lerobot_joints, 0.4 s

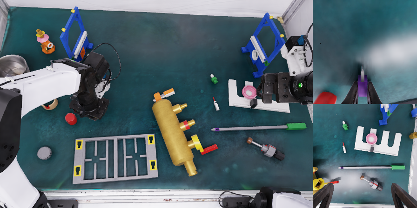R joints -3 71 75 -70 -1 -5, 271 -318 225, 40 0 -91, -1 -100 0, 93. L joints -23 107 65 -48 -1 -1, 294 186 14, 0 1 -100, -37 -93 -1, 12. Camera -14 21 724, 44 -5 -90, -2 -100 5
{"right_j1.pos": -3.0, "right_j2.pos": 71.1, "right_j3.pos": 74.8, "right_j4.pos": -70.1, "right_j5.pos": -1.4, "right_j6.pos": -5.0, "right_grip.pos": 100, "left_j1.pos": -22.6, "left_j2.pos": 107.2, "left_j3.pos": 65.0, "left_j4.pos": -48.4, "left_j5.pos": -0.9, "left_j6.pos": -1.0, "left_grip.pos": 13}

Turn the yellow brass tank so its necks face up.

{"right_j1.pos": -3.0, "right_j2.pos": 71.1, "right_j3.pos": 74.8, "right_j4.pos": -70.1, "right_j5.pos": -1.4, "right_j6.pos": -5.0, "right_grip.pos": 100, "left_j1.pos": -21.5, "left_j2.pos": 106.7, "left_j3.pos": 68.4, "left_j4.pos": -52.9, "left_j5.pos": -0.7, "left_j6.pos": 0.2, "left_grip.pos": 0}
